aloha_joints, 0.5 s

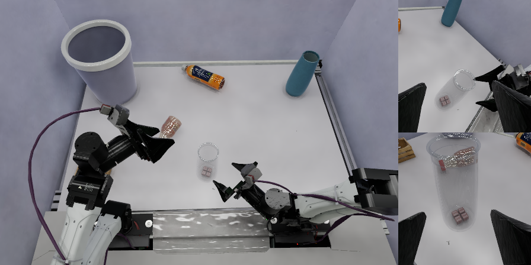R joints 87 61 3 59 44 -1, 135 -45 143, 74 67 -1, 67 -74 1, 86. L joints -12 29 39 -11 39 -27, 186 145 322, 63 -78 -2, -68 -56 47, 86. Camera -171 49 956, 50 -1 -87, -2 -100 0
[-0.214, 0.514, 0.677, -0.195, 0.680, -0.470, 1.00, 1.512, 1.061, 0.048, 1.028, 0.767, -0.012, 1.00]

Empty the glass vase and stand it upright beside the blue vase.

[-0.214, 0.514, 0.677, -0.195, 0.680, -0.470, 1.00, 1.360, 1.354, 0.142, 1.221, 0.619, -0.010, 1.00]
